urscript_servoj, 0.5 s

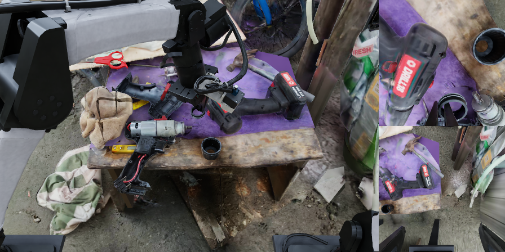R joints -13 78 99 -84 -5 -11, 277 -359 317, 48 -1 -88, -1 -100 0, 92. L joints -45 137 121 -67 9 80, 335 -60 67, -1 -21 -98, -81 57 -11, 6. Camera -84 -36 542, 60 0 -80, 0 -100 0
servoj([-0.2287, 1.3573, 1.7319, -1.4662, -0.0928, -0.1933]) # right
rq_move(0) # right
servoj([-0.7833, 2.3824, 2.1159, -1.1704, 0.1629, 1.3976]) # left
rq_move(238) # left

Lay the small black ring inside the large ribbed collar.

servoj([-0.2135, 1.3605, 1.7256, -1.4680, -0.0966, -0.1760]) # right
rq_move(35) # right
servoj([-0.7643, 2.2410, 2.1116, -1.1600, 0.2116, 1.2231]) # left
rq_move(255) # left
